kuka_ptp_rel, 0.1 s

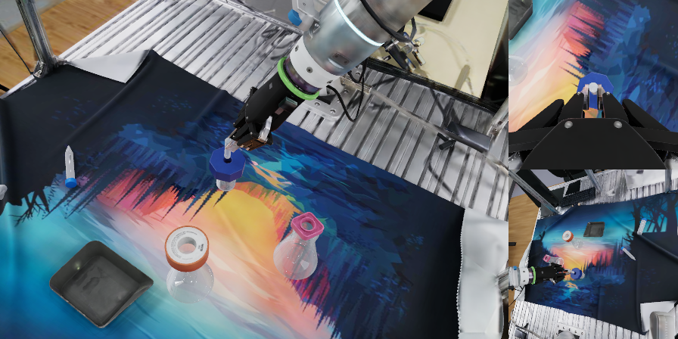R joints -32 -4 55 144 -53 47 126, 427 -12 152, 25 -43 -87, -86 -50 0, 12. Camera 909 243 782, -56 -24 -79, -50 86 9

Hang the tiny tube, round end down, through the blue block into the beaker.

PTP_REL {A1 0.02, A2 -0.15, A3 -0.14, A4 0.06, A5 -0.35, A6 0.05, A7 0.26}
GRIP(0.5)
